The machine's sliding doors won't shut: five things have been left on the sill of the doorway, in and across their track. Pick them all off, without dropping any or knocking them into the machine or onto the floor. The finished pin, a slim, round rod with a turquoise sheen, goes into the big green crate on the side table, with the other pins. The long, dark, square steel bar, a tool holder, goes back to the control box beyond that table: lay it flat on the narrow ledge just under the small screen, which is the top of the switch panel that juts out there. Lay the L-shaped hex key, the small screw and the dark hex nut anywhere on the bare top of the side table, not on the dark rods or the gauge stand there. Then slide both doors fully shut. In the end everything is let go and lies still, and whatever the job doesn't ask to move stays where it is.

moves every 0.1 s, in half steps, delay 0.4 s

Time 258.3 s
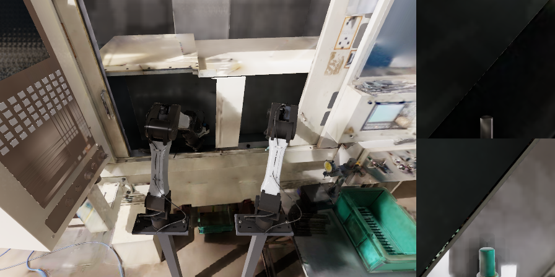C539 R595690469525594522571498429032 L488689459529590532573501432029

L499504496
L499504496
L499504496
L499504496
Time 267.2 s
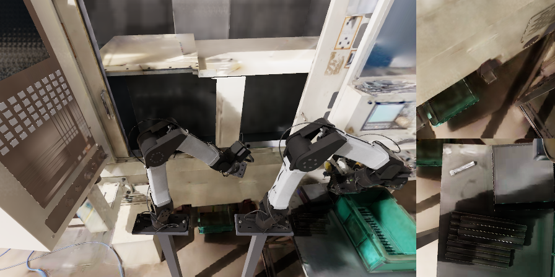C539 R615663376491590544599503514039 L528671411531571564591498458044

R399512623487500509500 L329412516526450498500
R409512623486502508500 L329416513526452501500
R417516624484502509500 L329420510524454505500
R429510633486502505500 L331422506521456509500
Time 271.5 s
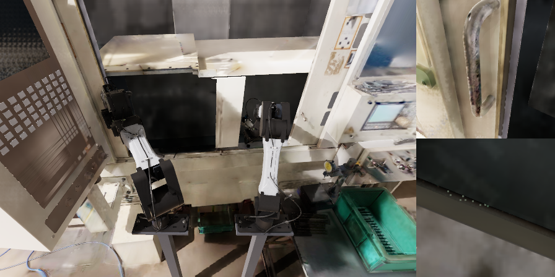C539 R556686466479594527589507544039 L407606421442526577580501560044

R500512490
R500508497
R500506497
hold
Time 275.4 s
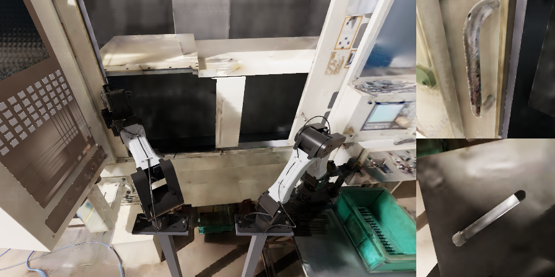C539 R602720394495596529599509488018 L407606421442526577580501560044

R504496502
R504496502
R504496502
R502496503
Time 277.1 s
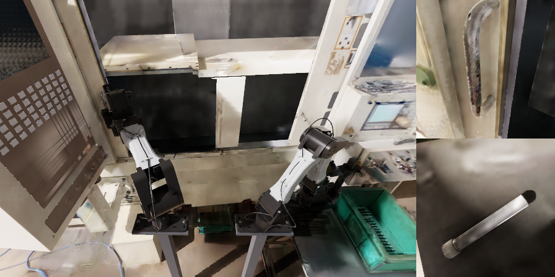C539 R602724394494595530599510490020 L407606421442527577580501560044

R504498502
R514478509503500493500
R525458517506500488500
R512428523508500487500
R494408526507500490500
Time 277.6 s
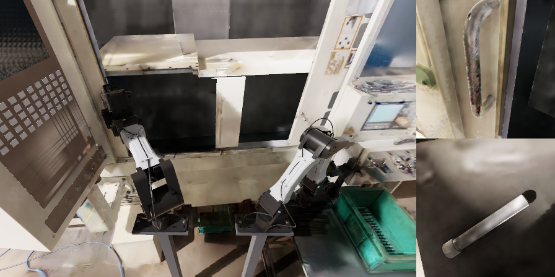C539 R601724394493595530599510490035 L407606421442527577580501560044

R430410526503502498500
R368424526499502506500
R332442528495506511500
R337452527494512509500
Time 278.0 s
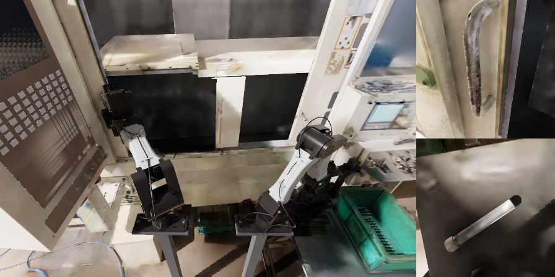C539 R604715396497594533599506491035 L407606421442527577580501560044

R347456531495520504500
R352460528495524504500
R357464527494528502500
R364468527496532501500
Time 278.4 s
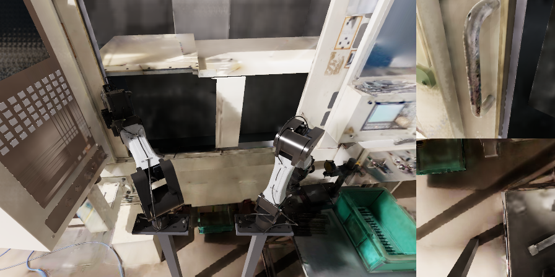C539 R580701404493594534600508500035 L407606421442527577580501560044

R371462537498534497500
R376448558506534495500
R374444569509534496500
R373452563506532495500
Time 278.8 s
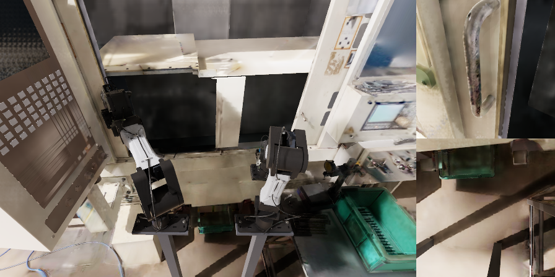C539 R551695409489594531599511503035 L407606421442527577580501560044

R371456561506530495500
R369454565509528496500
R368452566511524495500
R365452566511522495500
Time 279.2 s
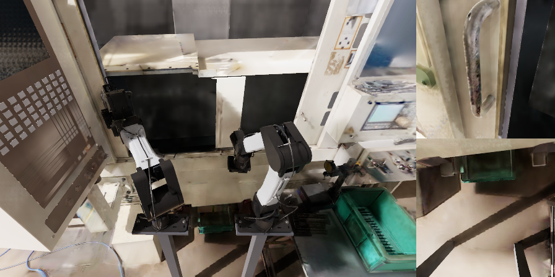C539 R526687417491594532599510499035 L407606421442527577580501560044

R362454565514520495500
R360454566514518495500
R362458565514518495500
R364460564513516498500
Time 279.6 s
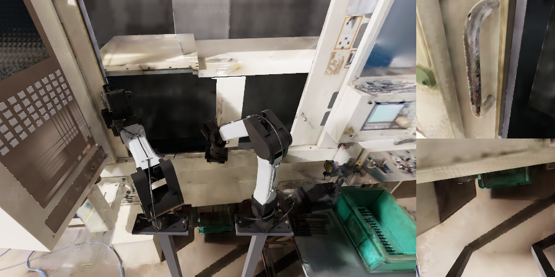C539 R502679426494594532599509494035 L407606421442527577580501560044

R376468560513514498500
R385476556513512498500
R412494552512512496500
R430510546512510496500
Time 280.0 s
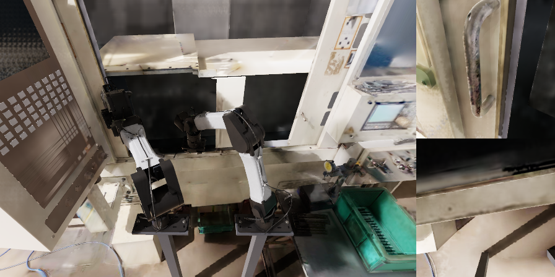C539 R477672435496594534599508491035 L407606421442527577580501560044

R463514531509508496500
R486512518508508494500
R497506510508506494500
R497504510508506494500
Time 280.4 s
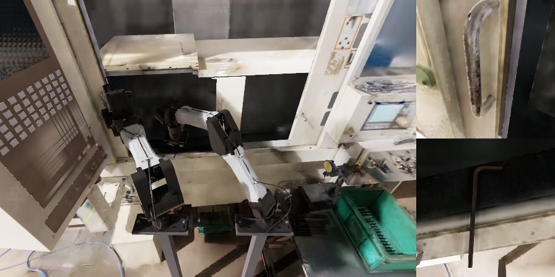C539 R460668443496593536599509489035 L407606421442527577580501560044

R497506507508506494500
R497508507508506494500
R498510504505504494500
R500508503505502496500
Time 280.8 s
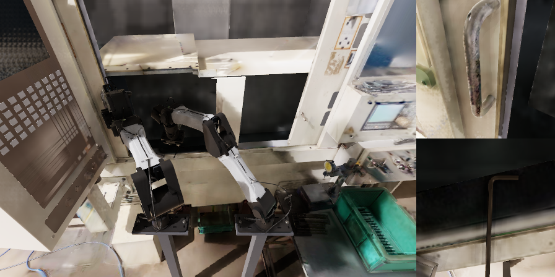C539 R458669444496593536599509488035 L407606421442527577580501560044

R500502503
R501500502
hold
hold
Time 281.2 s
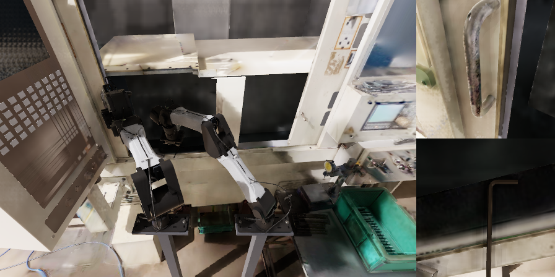C539 R458670445499592539599507486035 L407606421442527577580501560044

hold
hold
R502502496
R502502496
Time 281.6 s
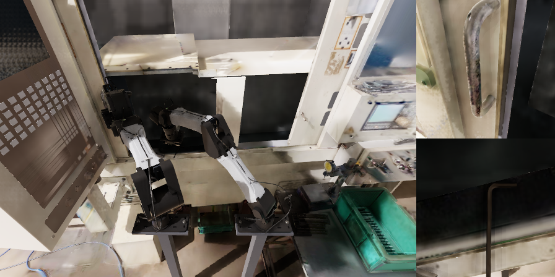C539 R458670446500591540599507485035 L407606421442527577580501560044

R502502496
hold
hold
hold
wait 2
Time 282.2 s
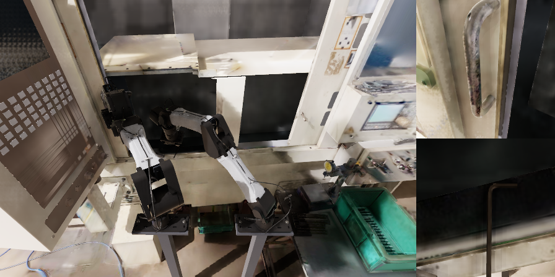C539 R458671445500592540599506485035 L407606421442527577580501560044

hold
R506526505496500498500
R513552511494502495500
R512578523495502496500
R509600533495502496500
R507604537495502496500
R507596537496502498500
R507570530
R507550520
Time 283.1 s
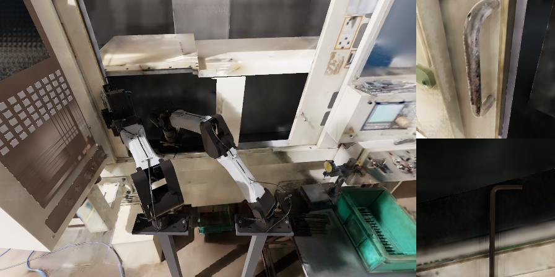C539 R457676447499591541599508485035 L407606421442527577580501560044

R508538511496498495500
R507534510
R507528510
R507526510
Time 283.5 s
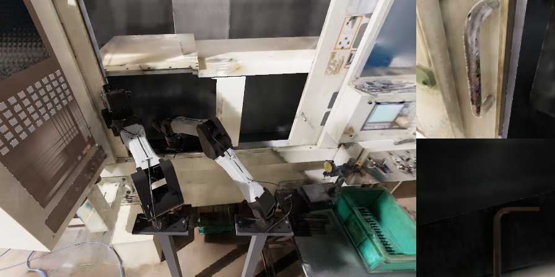C539 R457685452499591541598509484035 L406606421442527577580501560044

R507524510
R507524510
R507522510
R503512508
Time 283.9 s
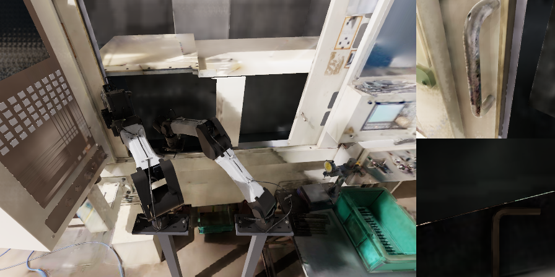C539 R457686451499591541598508484035 L406606421442527577580501560044

R500504503
R496502501
hold
hold
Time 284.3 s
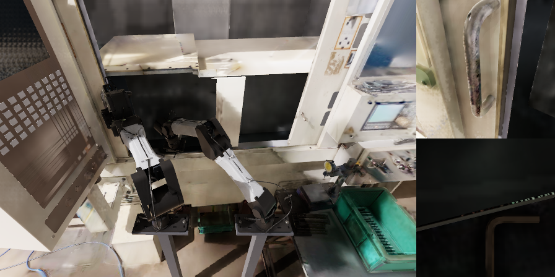C539 R458689453501592540599506484035 L406606421442527577580501560044

hold
R499502498498500501465
R499502498498500501465
R499500498498500501488
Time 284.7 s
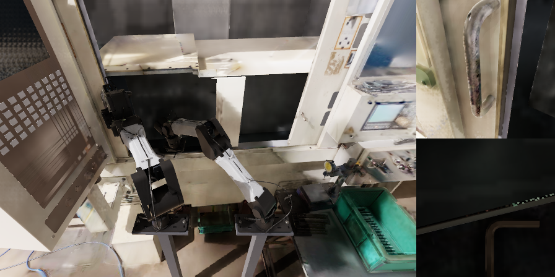C539 R458689453500591540599506485035 L406606421442527577580501560044

hold
hold
hold
hold
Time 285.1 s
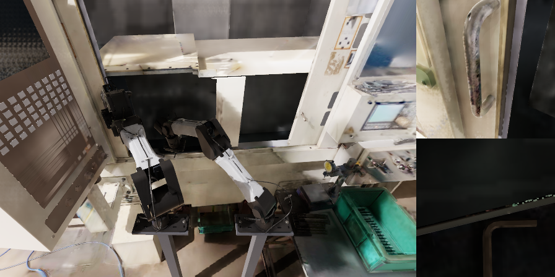C539 R458689453500592540599506485004 L406606421442527577580501560044

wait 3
R495474506504500505497
R487446512506502508497
R519424492502502503497
R548406475502504499497
R596400448499506496497
R622384434504506499497
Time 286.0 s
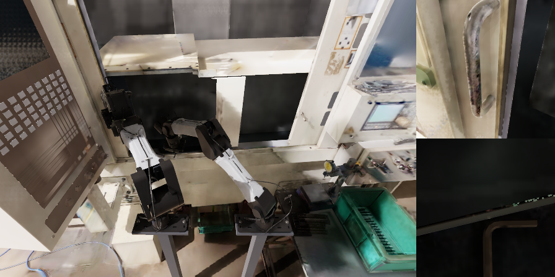C539 R457689453500592538599507485004 L406606421442527577580501560044

R636388429508508504497
R635398434514506509497
R640416431513506508497
R645430424511506505497
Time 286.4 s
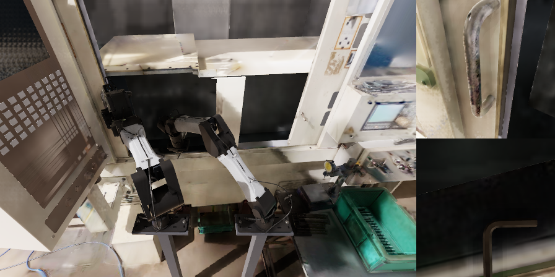C539 R470683444505595531599500483004 L406606421442527577580501560044

R647438420510504503497
R647442420510504503497
R647446420510502503497
R648452418508502501497
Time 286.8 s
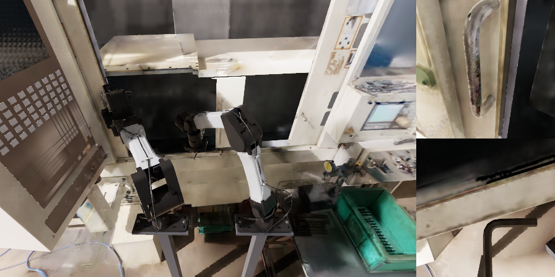C539 R493673431504595532597504478004 L406606421442527577580501560044

R650462411507500500497
R648468410506500498497
R645472410506498498497
R643476411506496498497
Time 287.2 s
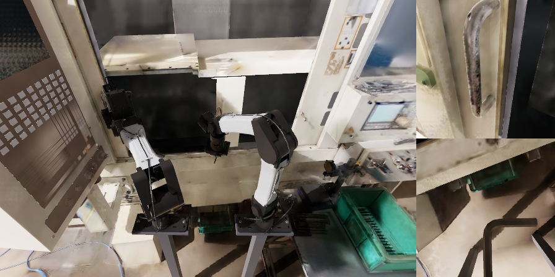C539 R517666418503595532596506473004 L406606421442527577580501560044

R635480414505492496497
R623484418505488496497
R605490427504482495497
R590496433504478495497
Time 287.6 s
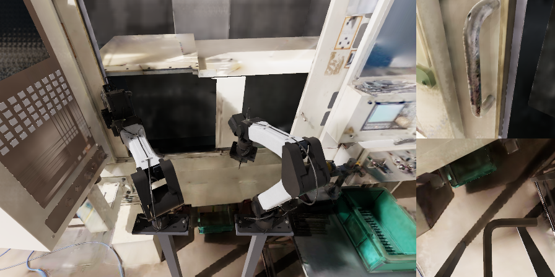C539 R540662405504595531594507466004 L406606421442527577580501560044

R579500438504474495497
R574500442505474494497
R575502440507474493497
R581504441507474490497
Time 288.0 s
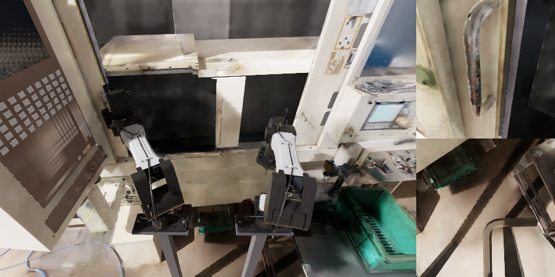C539 R566658390506595529590508456004 L406606421442527577580501560044

R592514433508476487497
R602524426509478486497
R606544418510480480497
R603560413511484477497
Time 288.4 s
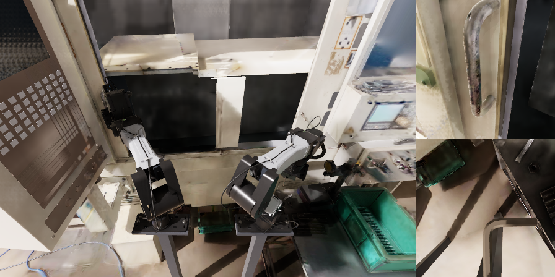C539 R581659379504596529588510453004 L406606421442527577580501560044

R585584413510488480497
R564606414511492487497
R544622421511494492497
R538626426513498491497
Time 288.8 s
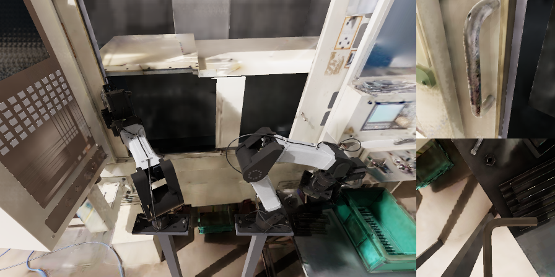C539 R601667364508594532586510450004 L406606421442527577580501560044

R532630435513500491497
R531630441513504491497
R523628456513502493497
R521622465510502493497
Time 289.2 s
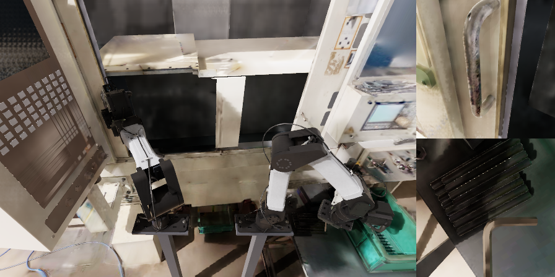C539 R615688347515592537584508447004 L406606421442527577580501560044

R521590478504500492497
R522562486500498490497
R518534494500498490497
R514522495500498493497
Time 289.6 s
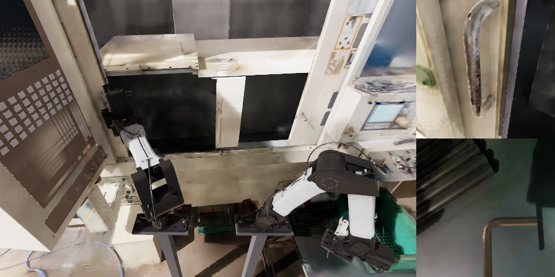C539 R619713337517589542581511443004 L406606421442527577580501560044

R512504496500498493497
R514494495499498491497
R513492493497496492497
R511492495495498494497
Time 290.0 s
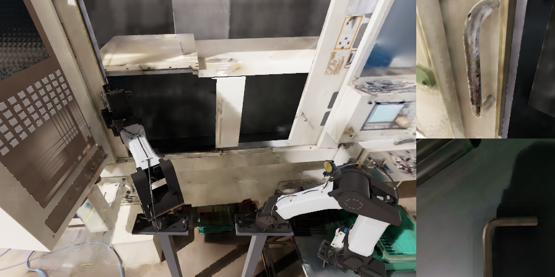C539 R620724336518588543581511443004 L406606421442527577580501560044

R511492495495498494497
R508492494495498494497
R506494495496498495497
R505494496
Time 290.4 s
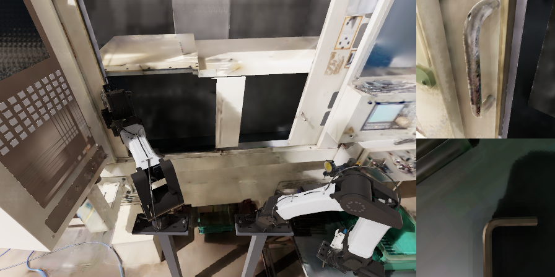C539 R621724336519588544581511443004 L406606421442527577580501560044

R503494498
R503494498
R503494498
R502494499
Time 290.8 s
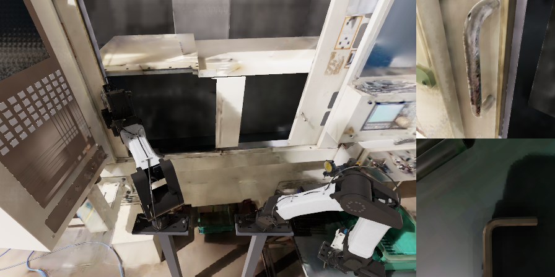C539 R621724336520588544582509443004 L406606421442527577580501560044

R502494499
R500494500
R497498500
R496500501
R494502502
R494502502
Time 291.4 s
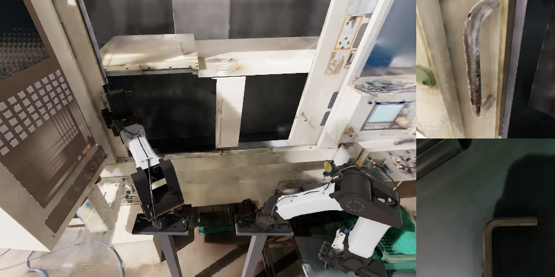C539 R622723335522588543582507443004 L406606421442527577580501560044

R496502501
hold
hold
hold
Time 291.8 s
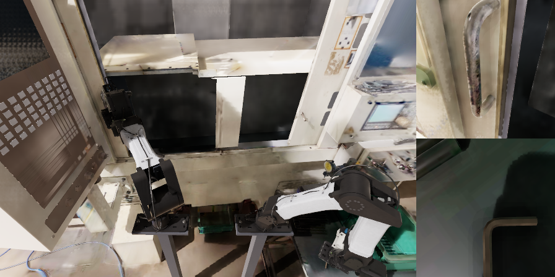C539 R622723336521588543582508443004 L406606421442527577580501560044

R500500500500500500527
R498500501500500500527
R498500501500500500517
hold
hold
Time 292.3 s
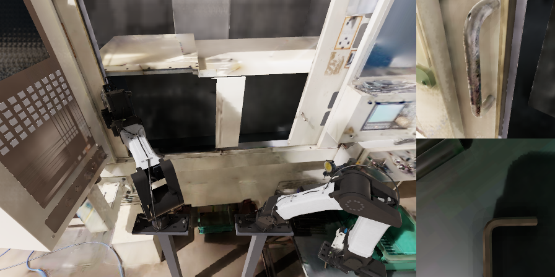C539 R622723336521588543582508443013 L406606421442527577580501560044

hold
R511480495498500497500
R519462492496500491500
R517424503495496489500
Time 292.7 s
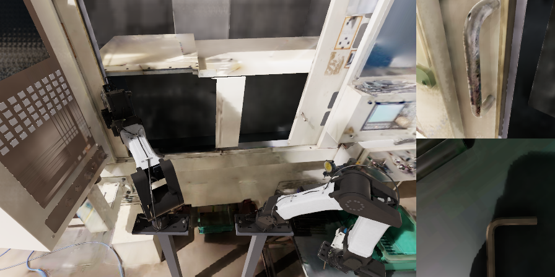C539 R621723336521588543582508443030 L406606421442527577580501560044

R504400522496490491500
R476386562498480497516
R458384595500470500516
R436390620501464504508
R430396622502464506500
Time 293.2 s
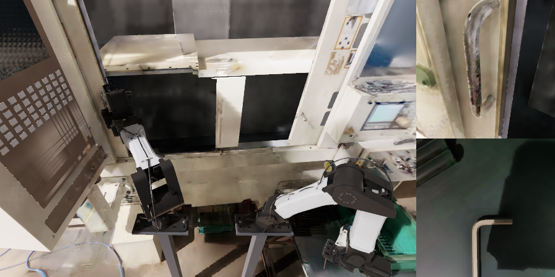C539 R623713335525588541583502444030 L406606421442527577580501560044

R426402620500464507500
R424406617500466507500
R414418614501466504500
R408424611502468503500
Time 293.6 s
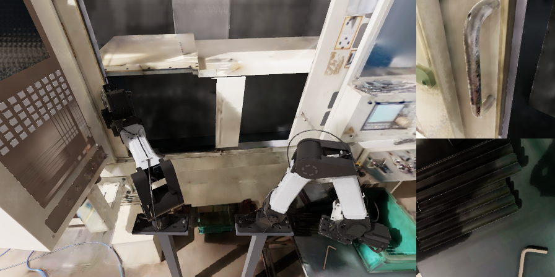C539 R614692353516588545593502463046 L406606421442527577580501560044

R389440603505468504500
R374456596506470508500
R359474585507472510500
R353484577508476514500
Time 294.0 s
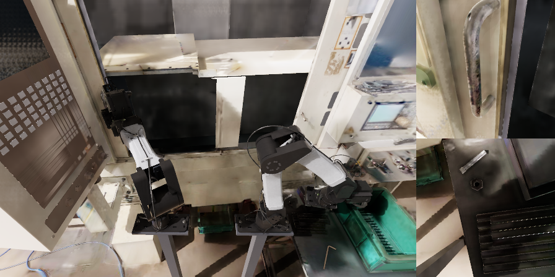C539 R600675374504588548599501489046 L406606421442527577580501560044

R354496561505482516500
R364504551501488519500
R376510543498492518500
R382514538496496518500
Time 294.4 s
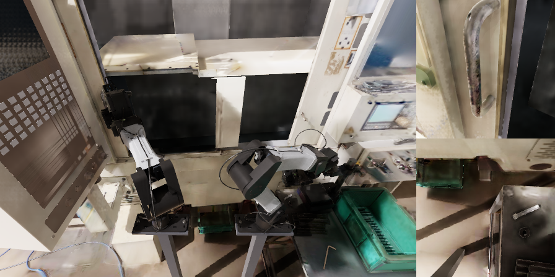C539 R577668390494585552598497517046 L406606421442527577580500560044

R378514539496496515500
R374516541495496514500
R367518545493494510500
R365524549491492509500
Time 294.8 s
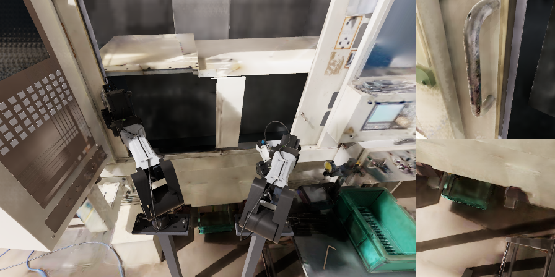C539 R553667400479581556592497538046 L406606421442527577580500560044

R362528551494490505500
R362518558498488504500
R356500567504484505500
R348490576507480507500
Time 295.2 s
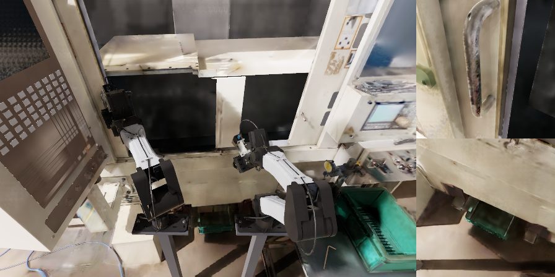C539 R530666408466576556585499553046 L406606421442527577580500560044

R342490575510476507500
R338494573509474509500
R336496570507470507500
R330498569509466509500
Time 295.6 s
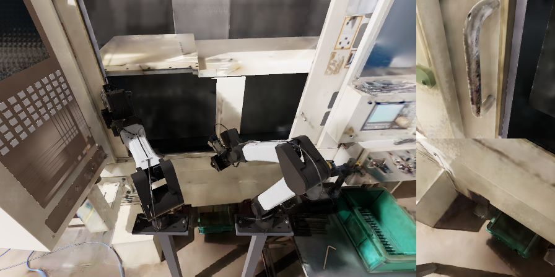C539 R502671417455575549574501567046 L406606421442527577580500560044

R326498567510462510500
R324500563510460510500
R329502557508462511500
R335504552507462510500
